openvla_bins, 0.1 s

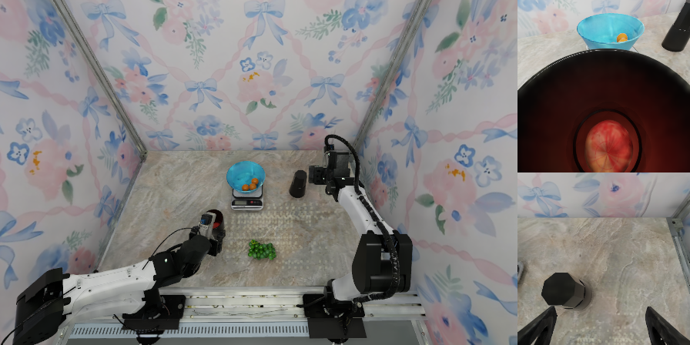R 252 -4 888, 0 -19 98, 100 0 0, 84. L -162 208 813, 28 -38 88, 95 25 -19, 66. Camera 885, 0 -63 -78

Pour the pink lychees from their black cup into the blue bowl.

128 128 128 128 128 128 231 142 111 130 123 122 120 69
